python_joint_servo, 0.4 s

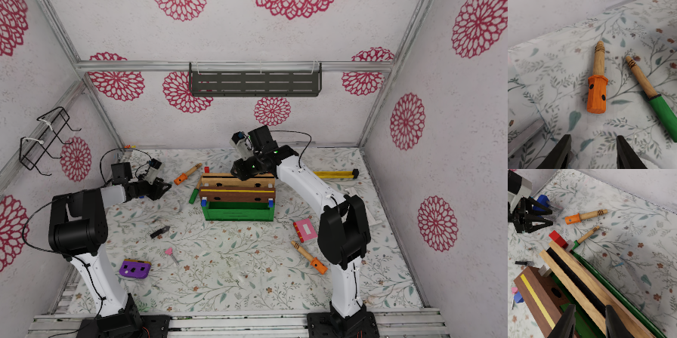R joints 29 115 105 -39 -20 0, 438 4 209, 38 60 -70, 66 -71 -25, 30. L joints 12 118 69 -1 37 33, 496 306 60, 64 -47 -61, -58 -81 2, 45. Camera -117 -51 881, 64 0 -77, -1 -100 -1
right.servo_j([0.500, 2.005, 1.824, -0.675, -0.349, -0.005])
right.gripper.move(0.030)
left.servo_j([0.214, 2.060, 1.201, -0.009, 0.638, 0.570])
left.gripper.move(0.045)

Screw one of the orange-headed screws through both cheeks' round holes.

left.servo_j([0.207, 2.100, 1.227, 0.051, 0.680, 0.582])
left.gripper.move(0.046)
